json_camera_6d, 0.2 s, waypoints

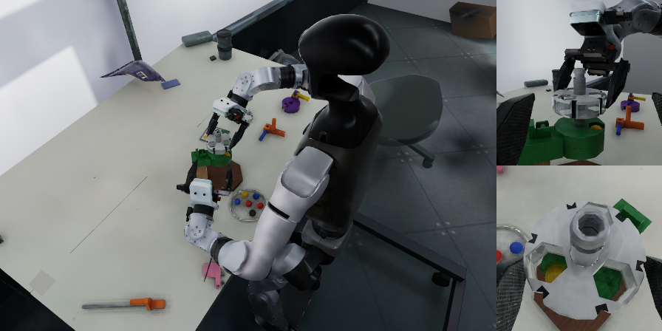R -77 -71 924, -45 89 10, -82 -46 36, 71. L -87 -2 825, 15 -91 38, 99 12 -9, 79. Camera 825, 0 -64 -77
{"right": {"position": [-0.077, -0.071, 0.924], "rotation": [-0.361, -0.083, -0.929, -0.815, -0.455, 0.358], "gripper": 0.071}, "left": {"position": [-0.087, -0.002, 0.825], "rotation": [-0.040, -0.387, -0.921, 0.988, 0.123, -0.094], "gripper": 0.079}}

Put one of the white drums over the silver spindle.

{"right": {"position": [-0.076, -0.063, 0.931], "rotation": [-0.364, -0.081, -0.928, -0.816, -0.453, 0.359], "gripper": 0.057}, "left": {"position": [-0.087, -0.002, 0.825], "rotation": [-0.038, -0.387, -0.921, 0.988, 0.123, -0.093], "gripper": 0.080}}
